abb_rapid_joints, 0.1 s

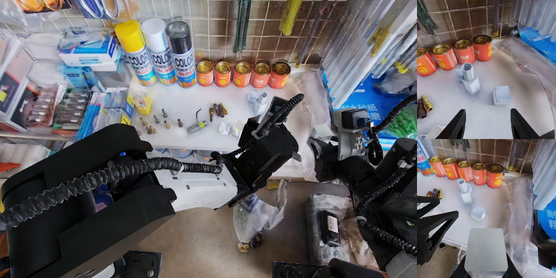R joints -12 49 17 2 -24 -15, 290 -220 115, 85 24 -47, 28 -96 2, 30. L joints -56 111 51 34 -35 -13, 348 -117 89, 89 -30 -35, -33 -94 -3, 51. Camera 56 0 549, 46 6 -89, 7 -100 -3
T_ROB_R: MoveAbsJ [-11.6,48.9,16.5,1.6,-24.3,-14.7], vmax, fine, tool0;
T_ROB_R: g_MoveTo 29.8;
T_ROB_L: MoveAbsJ [-56.2,110.9,51.3,34.5,-35.0,-13.2], vmax, fine, tool0;
T_ROB_L: g_MoveTo 50.7;

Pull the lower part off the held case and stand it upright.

T_ROB_R: MoveAbsJ [-5.4,51.6,15.6,8.4,-12.9,-9.5], vmax, fine, tool0;
T_ROB_R: g_MoveTo 0.0;
T_ROB_L: MoveAbsJ [-52.2,101.7,46.9,24.9,-29.4,-9.0], vmax, fine, tool0;
T_ROB_L: g_MoveTo 49.2;
